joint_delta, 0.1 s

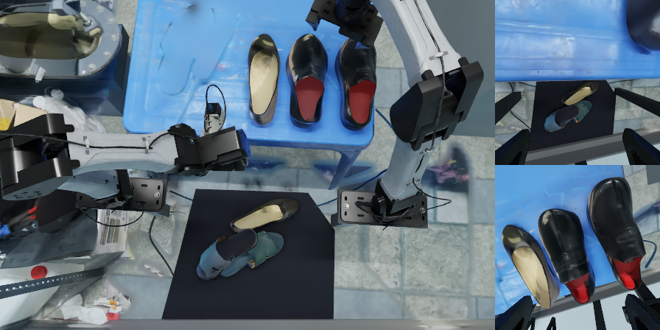R joints 24 113 113 -89 0 46, 339 -159 683, 2 1 -100, -37 -93 -2, 91. L joints -73 79 36 -31 -11 -74, 105 77 521, 26 -19 -95, 1 -98 20, 91. Camera -104 4 1455, 20 1 -98, 6 -100 0

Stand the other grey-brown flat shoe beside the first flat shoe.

R496499488502498496501 L435571503543484498501
